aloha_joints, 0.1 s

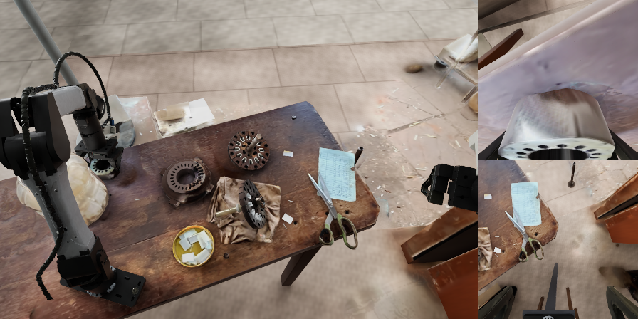R joints -14 78 98 -84 -7 -12, 277 -357 310, 44 1 -90, 0 -100 -2, 93. L joints 27 123 88 -68 -5 19, 298 478 23, -25 -4 -97, 13 -99 0, 82. Camera -48 -48 772, 53 15 -83, 27 -96 0
[0.471, 2.151, 1.530, -1.192, -0.080, 0.330, 0.88, -0.241, 1.363, 1.705, -1.468, -0.119, -0.205, 1.00]

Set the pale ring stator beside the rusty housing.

[0.457, 2.125, 1.603, -1.267, -0.087, 0.322, 0.67, -0.241, 1.363, 1.705, -1.468, -0.119, -0.205, 1.00]
